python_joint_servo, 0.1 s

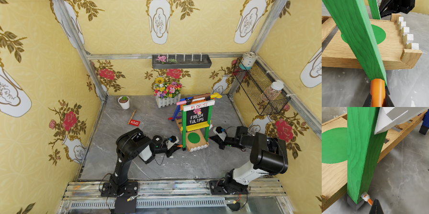R joints -25 91 32 -13 -57 -71, 285 -274 56, 48 72 -51, 83 -56 0, 0. L joints -46 118 29 69 31 6, 233 -44 44, 22 -92 -31, -96 -25 7, 16. Camera -140 64 889, 65 0 -76, -1 -100 -1
right.servo_j([-0.434, 1.594, 0.563, -0.225, -1.001, -1.235])
right.gripper.move(0.000)
left.servo_j([-0.808, 2.051, 0.503, 1.203, 0.537, 0.102])
left.gripper.move(0.016)

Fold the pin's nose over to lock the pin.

right.servo_j([-0.428, 1.631, 0.535, -0.144, -1.001, -1.213])
left.gripper.move(0.014)
